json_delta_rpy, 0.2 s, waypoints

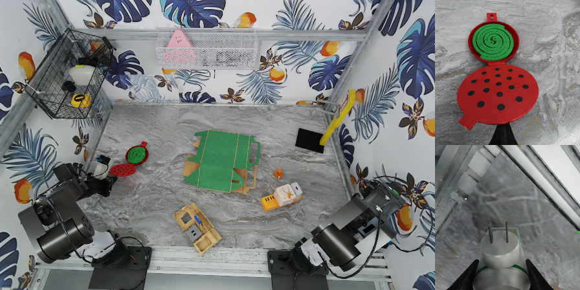R 124 -480 64, 0 1 -100, -65 76 1, 48. L 279 394 62, 64 -29 -71, -37 -93 4, 0. Camera -116 -43 903, 56 3 -83, 3 -100 -1

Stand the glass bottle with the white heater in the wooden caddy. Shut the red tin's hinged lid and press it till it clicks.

{"right": {"position": {"x": -0.4, "y": 0.6, "z": 17.1}, "grip": 0.42}, "left": {"position": {"x": 21.4, "y": 6.0, "z": 23.0}, "rotation": {"roll": 2.3, "pitch": 0.6, "yaw": 1.9}}}
